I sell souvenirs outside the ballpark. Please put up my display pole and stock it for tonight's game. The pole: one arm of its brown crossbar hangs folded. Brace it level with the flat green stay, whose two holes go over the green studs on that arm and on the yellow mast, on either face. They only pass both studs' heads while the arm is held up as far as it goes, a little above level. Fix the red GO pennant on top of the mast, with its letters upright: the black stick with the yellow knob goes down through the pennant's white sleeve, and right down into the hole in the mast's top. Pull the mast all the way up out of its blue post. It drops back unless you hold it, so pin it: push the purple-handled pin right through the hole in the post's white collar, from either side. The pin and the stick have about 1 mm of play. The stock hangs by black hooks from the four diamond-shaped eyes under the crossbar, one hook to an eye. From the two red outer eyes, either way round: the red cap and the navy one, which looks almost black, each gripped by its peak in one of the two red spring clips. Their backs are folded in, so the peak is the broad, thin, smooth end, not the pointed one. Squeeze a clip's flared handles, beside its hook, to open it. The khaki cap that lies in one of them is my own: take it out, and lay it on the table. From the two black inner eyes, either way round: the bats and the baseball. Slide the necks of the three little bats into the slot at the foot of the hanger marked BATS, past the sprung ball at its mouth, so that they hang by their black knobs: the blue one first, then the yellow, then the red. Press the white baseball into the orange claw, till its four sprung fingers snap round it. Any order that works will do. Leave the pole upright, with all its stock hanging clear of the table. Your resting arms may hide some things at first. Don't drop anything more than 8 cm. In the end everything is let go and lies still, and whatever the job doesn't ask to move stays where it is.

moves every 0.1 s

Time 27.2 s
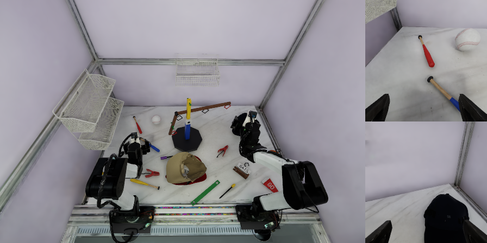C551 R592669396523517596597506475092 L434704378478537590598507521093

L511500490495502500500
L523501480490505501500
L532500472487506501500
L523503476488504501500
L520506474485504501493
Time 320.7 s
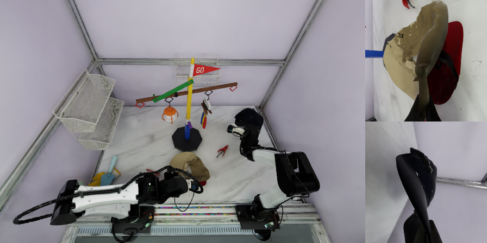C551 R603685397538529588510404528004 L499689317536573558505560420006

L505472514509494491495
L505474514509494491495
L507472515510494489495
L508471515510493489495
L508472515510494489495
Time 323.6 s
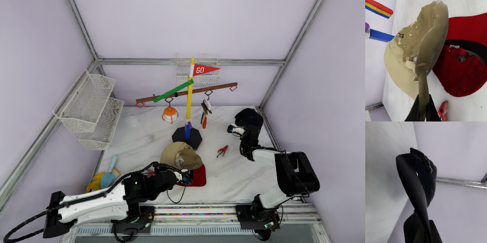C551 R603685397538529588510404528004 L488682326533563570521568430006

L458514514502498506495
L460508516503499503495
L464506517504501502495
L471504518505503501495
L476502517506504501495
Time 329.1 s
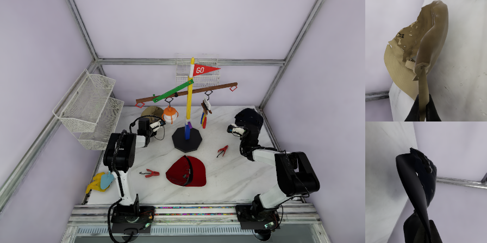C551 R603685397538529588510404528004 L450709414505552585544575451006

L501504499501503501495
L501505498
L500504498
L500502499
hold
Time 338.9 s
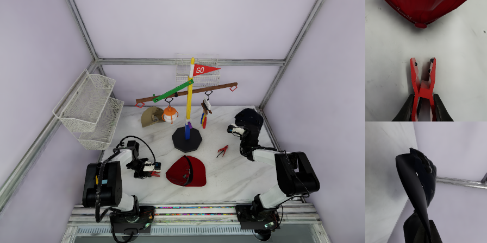C551 R603685397538529588510404528004 L457720333541591497495499400026

L499501501500500501491
L499496499499500501491
L499490499
L499479497498500501490
L499469495
L499465500
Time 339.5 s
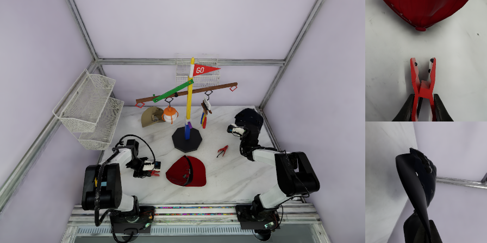C551 R603685397538529588510404528004 L457716333541591497496499400026

L499467502502500501490
L499479500
L499486498
L499490498
L499491500
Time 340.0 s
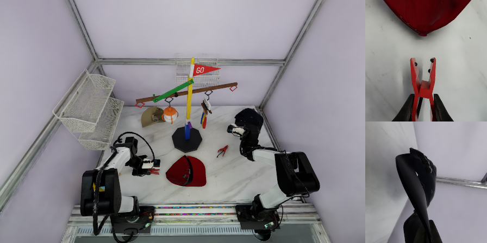C551 R603685397538529588510404528004 L457712333541591498496499400026

L499491501
L499491502
L499492502
L500495501
hold
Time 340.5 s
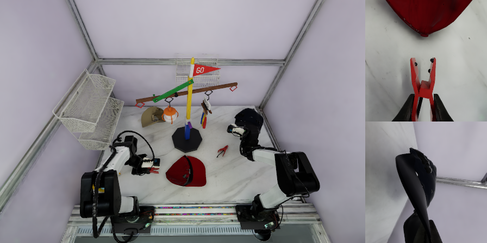C551 R603685397538529588510404528004 L457710333540592499496500400026

hold
hold
hold
hold
R495502493496501504497 L510489503499495500490
R489504486493501509497 L521479505497489501490
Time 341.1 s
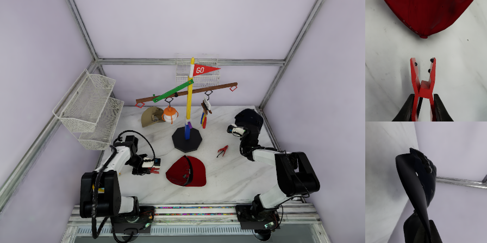C551 R603686396538531587511405529004 L458708333540592498497499400026

R487504480490502512497 L527471506497484501490
R486495482490503515497 L531473509497481500490
R489489485490503516497 L532480511498478500490
R492486486490504516497 L534484515498477499490
R493492487491502514497 L526488515500480499490
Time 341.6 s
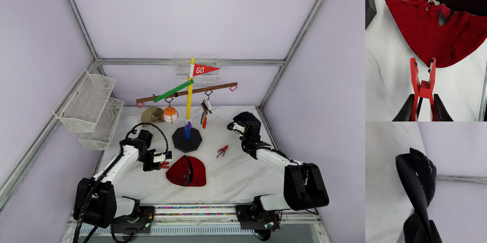C551 R600680391534543583527410535004 L472699335539592502513497401026

R495494485490502514497 L528495516502479499490
R497495484489503515497 L533502513503479498490
R498489484489504517497 L541507511504478498490
R499489487492503514497 L531508510503481498490
R498489486492503515497 L530504513504479497490
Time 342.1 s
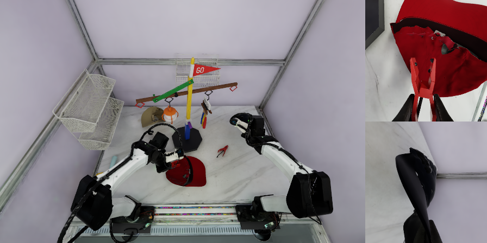C551 R599675388529555578542419541004 L486698336538592510530498405026

R495493485491503515497 L533500516505478496490
R492490485490503517497 L541499516505478496490
R493489487492503515497 L535500515504481496490
R493491486492503515497 L536500517504480496490
R493495485491503516497 L540498517506479495490
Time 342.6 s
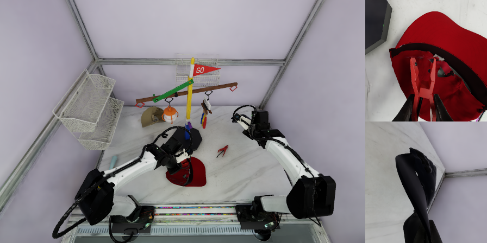C551 R597670385522565573556430545004 L499699335536592519548499412026

R492495485490503517497 L547498516507478494490
R494495487491503515497 L539499515506481494490
R493496487491503515497 L538499516506479494490
R492498487490502516497 L541499516506478494490
R490498486489503517497 L548500514506477494490
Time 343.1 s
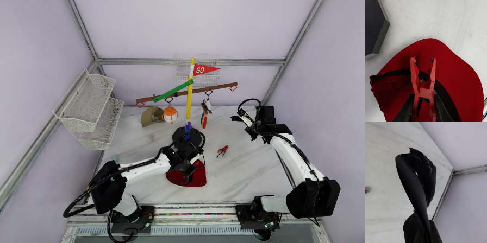C551 R596665383513572569568443546004 L514701335533591527563500423026

R492501489490502513497 L537499513505482495490
R490503489490502514497 L534502512504481497490
R490504487488502516497 L534506510503480499490
R491502488488503516497 L536509508503480501490
R490500488489503517497 L538513503502481502490
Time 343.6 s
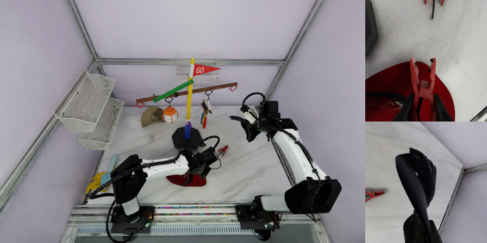C551 R594662381504577563578458546004 L530702334528590533576500435026

R489502487489503518497 L536514505502480502490
R488504486488502518497 L537514506502479502490
R488504486488502518497 L537515506502481501490
R487504487488502518497 L536515505502483501490
R487503487488502518497 L536515505502485502490
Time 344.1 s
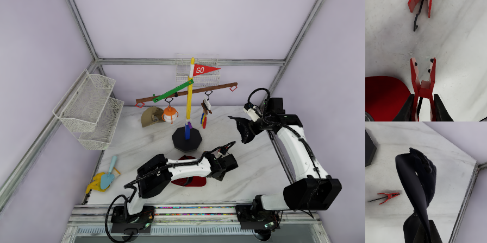C551 R592660378492581558586476546004 L548706333521591536587500450026

R489504488489501515497 L527513506502488502490
R491502490490502515497 L523519506502489502490
R493501491491502514497 L518524505503491502490
R493500492492502514497 L519526506503492502490
R493501493493500510497 L511528506503495502490
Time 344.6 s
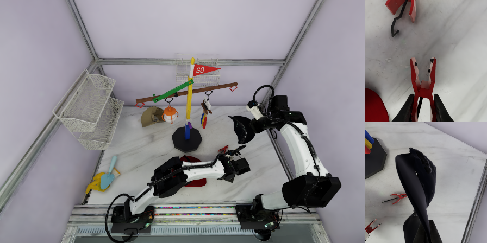C551 R591658377484583554590489543004 L559712332518591537591499459026

R492502492494499508497 L504526507503496502490
R493503493495498505497 L500523508504497501490
R494503493496498504497 L500523508504498501490
R495502494496498504497 L499525508504498501490
R495502494496498504497 L498526508504498502490
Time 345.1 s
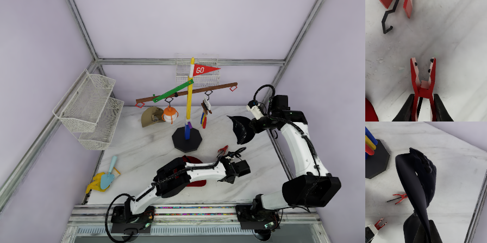C551 R591658377482583553590492543004 L560715332517591537592499460026

R495501493497498503497 L498526507504498502490
R495501494497498503497 L498523508504498502490
R495501495497498503497 L499518506503499501490
R496501495497498502497 L501513505502499500490
R496500496498498502497 L501513505
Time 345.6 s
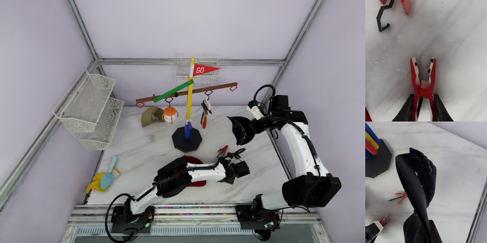C551 R590658376480583552589494544004 L560717332518591538592499461026

R497501497 L500513505
R498502498 L500513505
R499502499 L500513505
L499513505
L499513505
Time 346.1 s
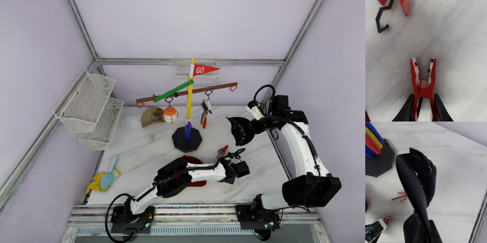C551 R589658375479584550589496545004 L561718332518591538592498461026

L498513504
L498510504
L498505503
L499500503
hold
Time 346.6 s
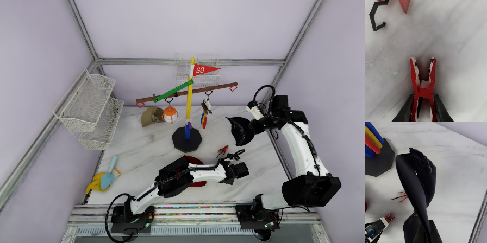C551 R589658375479584550589496545004 L561720333518590539592499461026

hold
hold
hold
hold
L499501499500500501531
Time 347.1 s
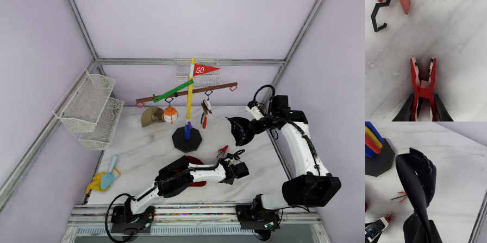C551 R589658375479584550589496545004 L561720333517590539592499461031

L499501499500500501531
L499501500500500501519
hold
hold
hold
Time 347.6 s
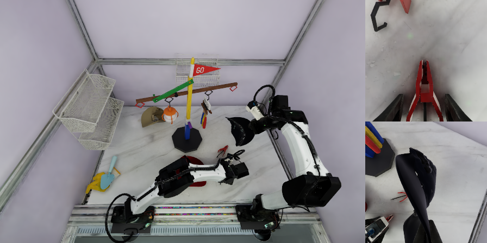C551 R589658375479584550589496545004 L560721333517590539592500461055

L495479494499500501500
L489459489499500503500
L493449488500500500500
L501440487501500495500
L505448491502500493500
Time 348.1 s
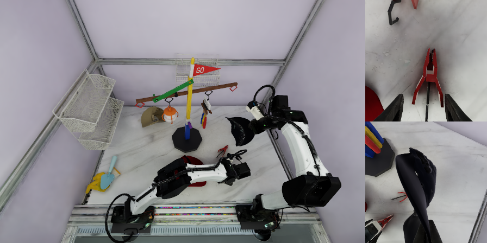C551 R589658375479584550589496545004 L557714330512592538592504461055

L505461496502500494500
L503474499501500495500
L502479500501500496500
L504479500501500495500
L504479500501500495500
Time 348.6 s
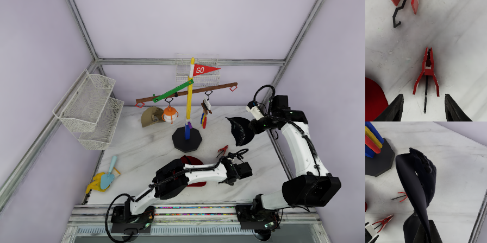C551 R589658375479584550589496545004 L557711329513591538592503461055

L504480500501500495500
L504483500501500496500
L504489500500500497500
L502497500
L500503499
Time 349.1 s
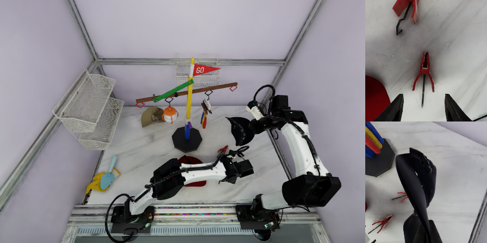C551 R589658375479584550589496545004 L559705329517590540592500461055

L499504499
L500504499
L500504499
L500503499
L500503499
L500503499
L500503499
L500503499
L500503499
L500503500
L500503500
L500503500
L500502500
L500502500
R490496490496502504497 L493492499505502501500
R479492480493504507497 L487483497509505501500
R470488471490505510497 L480473496513508500500
R471487471491505510497 L485466498514508498500
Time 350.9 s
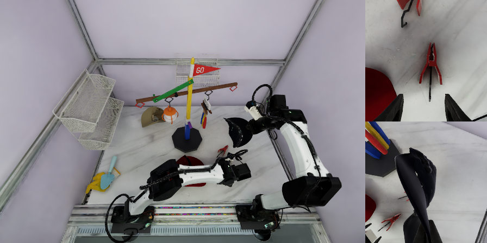C551 R585657372476585547590502543004 L554705327515590542590504457055

R471486471491506512497 L486455499517509496496
R471485471491508514497 L485454499519509496500
R467484472491508517497 L477456495520510499500
R463495475492508518497 L477453494521511499500
R461506478492508518497 L477451496523512499500
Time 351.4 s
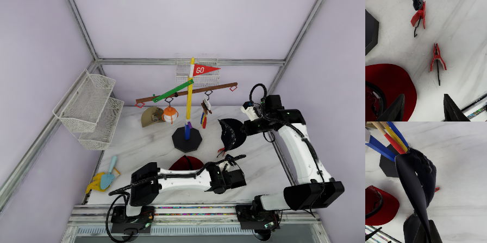C551 R574655365467585542592518535004 L546691322524580554584511447052

R465513482493507516497 L481457498521510499500
R469520483493505514497 L485463501521509499494
R472523483493504512497 L489468503520508499494
R471525479493502511497 L488470502521508500500
R477515484495501509497 L492475503516506499500
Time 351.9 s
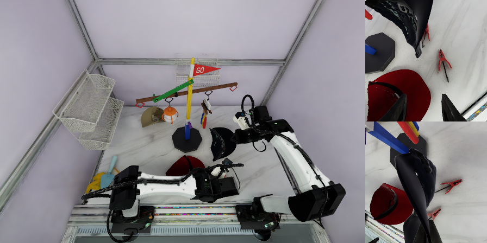C551 R564667358459585533590532528004 L540680320531569566577522440047

R487501491498501506497 L495472504519506498500
R496490496501501504497 L497472505522507498500
R497489496501501503497 L499475506526508499495
R497490496501500503497 L504476508528509499495
R497490495501500503497 L509481512528508501495
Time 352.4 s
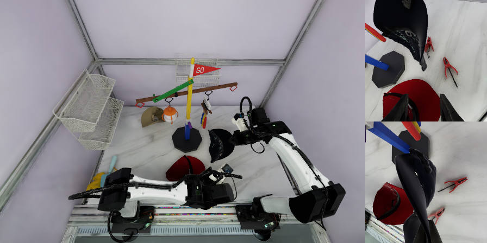C551 R563668358458585533590534527004 L539677320538553576569538438042

R497491495501500503497 L511486514529508502500
R496491495501500503497 L508491516525505502495
R496491495501500503497 L504495517521503501500
R497491495 L502494517516501500500
R498494496 L502494515512500499500
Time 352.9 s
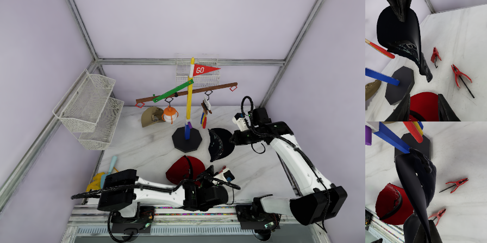C551 R563665357457583534590535527004 L540679324543537582561556443037

R499498497 L504493515508499498500
R499501498 L506493513506499497500
R500502499 L506494513505499497500
R500502499 L506495512504499497500
L506495511503500497500
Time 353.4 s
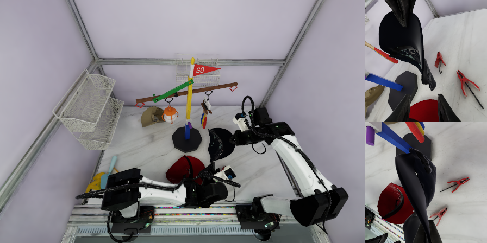C551 R563665356456583534589536526004 L542678328543533584561558446037

L507495510502500497500
L507495508502500497500
L506495506501500497500
L505494505501501497500
L505492504501501496500
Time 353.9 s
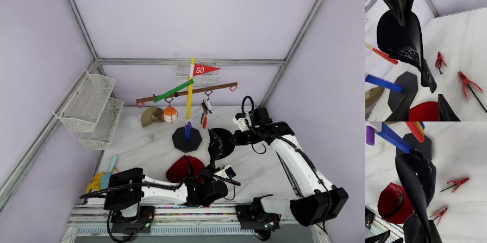C551 R563665356456583534589536526004 L543679329543533584561559447037

L505491504501500496500
L504492504502500496500
L503493503501500497500
L503495502
L502497501
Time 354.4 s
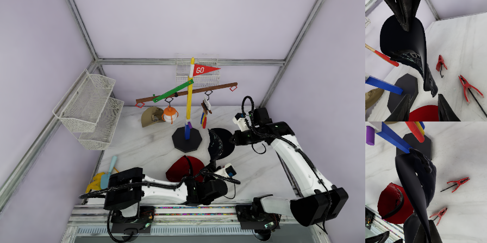C551 R563665356456583534589536526004 L544677330544530585562558447037

L501498500
hold
hold
hold
L510497510501501499500
L518495518502502497500
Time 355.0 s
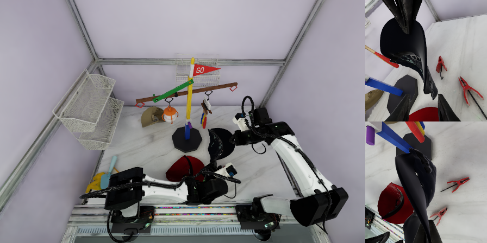C551 R563665356456583534589536527004 L545677332544530585563557447037

L518494518502502497500
L514498516502502498500
L512500514
L509501510
L508502511
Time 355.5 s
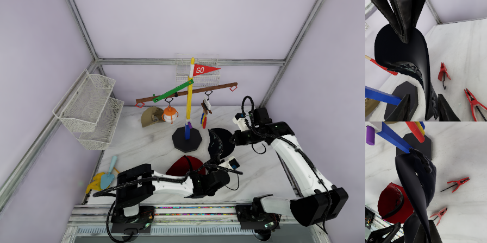C551 R563665356456583534589536527004 L550678339545528585563557448037

L507502509500500499500
L507501509
L505502508
L503503507
L501504504500500501500
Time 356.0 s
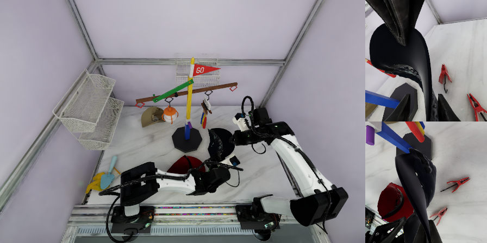C551 R562665356456583534589536527004 L551679342544528585564557448037

L500506501
L499507499500500502500
L498508498
L497507498500500502491
L498506498500500502491
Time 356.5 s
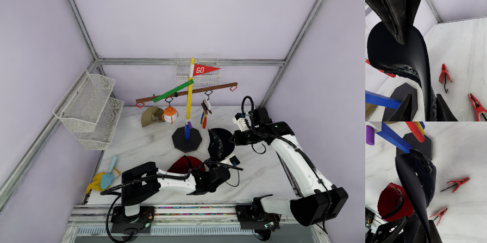C551 R562665356456583534589536527004 L551680343544528585563558448031

L497507498499500502482
L497507498499500502482
L497506498500500502485
R502502499 L496505499500499501489
R503503498 L496504499500499501492
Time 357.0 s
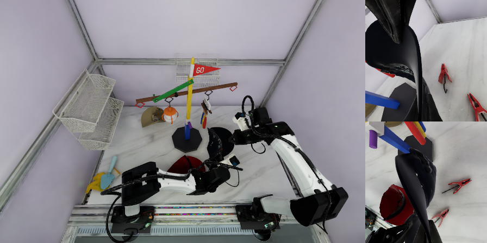C551 R562664357455582535589538525004 L551680343544528585564557448008

R503503498 L497505499500500502493
R503503498500498498497 L498505498500501503495
R503502497500498498497 L498505498500501503495
R502502497500497498497 L498505498500501504494
R502502497500497498497 L498505499500501504494
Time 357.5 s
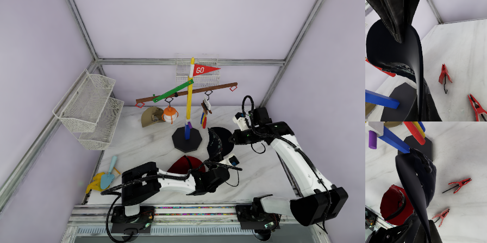C551 R562665357455582535589538525004 L551680343544527586565556449007

R502502497500497498497 L498505499500501504494
R501502497500497498497 L498505499500501504494
R501502498500497498497 L498505499500501504494
R501501498 L499504499499501504494
R501501498 L499504499499501504494
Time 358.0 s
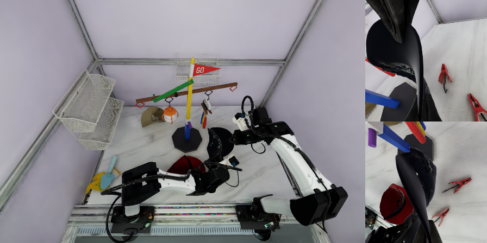C551 R562665357455583534589538526004 L551680343544528585565556449007

L499504499500501503494
L499503500
L499502500
L498503500
R501500500501500499527 L498502501
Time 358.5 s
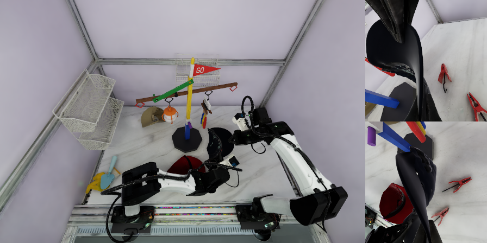C551 R562666356456584533589536527008 L551681342544529585563558448007

R501499500501500499527 L499501501
R498497503500503502518
R496494506500507505500 L507483503500498489495
R496494507499508506500 L509477504501497485495
R496494507499508506500 L509477505501497485495
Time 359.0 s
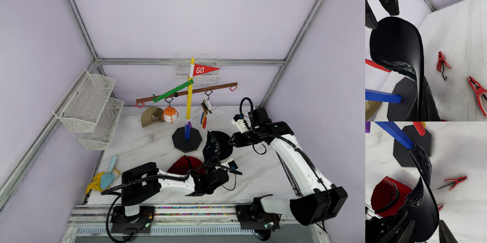C551 R563666355458585531589531533030 L548687341542536584553565446007

R503485497497507505514 L509478504501497485495
R511476486495505504514 L508479504501497487495
R515467486497506504522 L506484503501498490495
R516466488498506505515 L502491502501498494495
R509479489497504504508 L500497501
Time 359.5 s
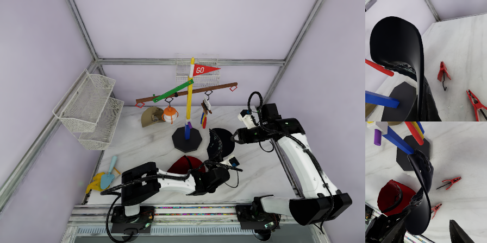C551 R568656355458583536590533530057 L551681342544530585562558447007

R504490490496503504500
R500499491495502503500
R500500493496502503500 L499503499
R500499494496503503500 L499503499
R500499495497503503500 L500503499
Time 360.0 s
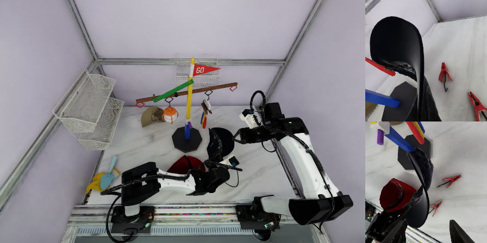C551 R568655353457584534589534529057 L551681343544529585563558448007

R500499496497503503500 L500503499
R499498497498502502500 L500503499
R499499498 L500503499
L500503499
L500503499
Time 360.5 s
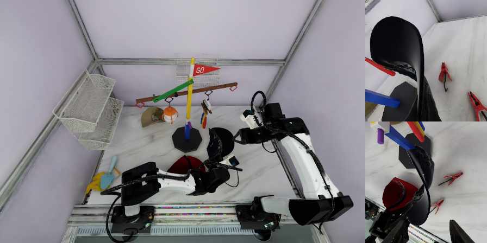C551 R568655352456584533589536527057 L551681343544529585563558448007

L500503499
L500502499
L500503500
L499502500
L499502500
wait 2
R507489500502503501500 L490496489497503502495
R514478498504506502500 L481490479495506502495
R519469497506508503500 L472484471493508502495
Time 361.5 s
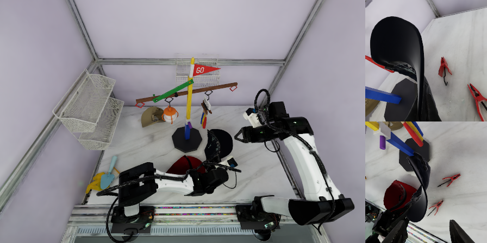C551 R571651353457582538590536524057 L547682340544533584559560446007

R515474495504506503500 L477479472493508498495
R510486501504507501500 L478474475493507496495
R507498509504509500500 L475478478493507497495
R509503516506512499500 L470478476493507498495
R510504517506511498500 L476482481494506498495
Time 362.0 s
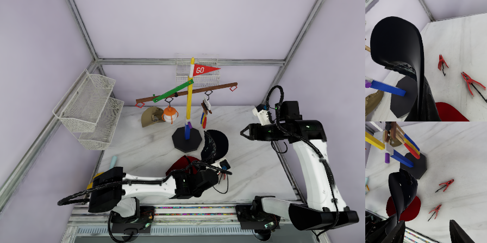C551 R575644353459577549591537518057 L537670332551536578557554438007

R506513519507513497500 L479478481494506497495
R501523520508514496500 L480478481494506497495
R497531520509515495500 L477473479494507496495
R500522521509515496500 L481473482495506494495
R501521518510517496500 L479471482495506494495
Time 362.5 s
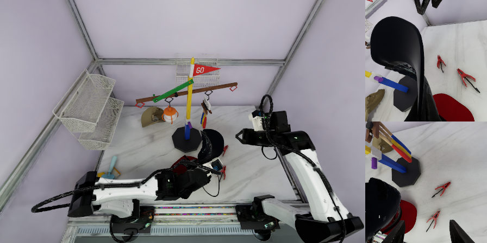C551 R573653355468576557594533509057 L529661326557537573555550433007

R500525514510519495500 L478470480494506495495
R498533506508520494500 L475466478494507495495
R501525507507519495500 L479467481495506494495
R503524505506521494500 L478469482495506494495
R503526499505522494500 L477473482495507496495
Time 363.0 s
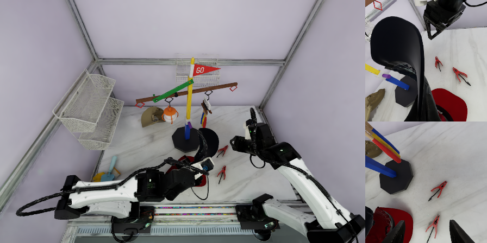C551 R569665352481575563596527497057 L521650320563537568552545427007

R501534491503523493500 L474471480496508496495
R506526494503520494500 L479474484496507495495
R508525493502520493500 L480478489498506496495
R507526489501519492500 L481484493499507499495
R504535481498518489500 L479486494500508500495
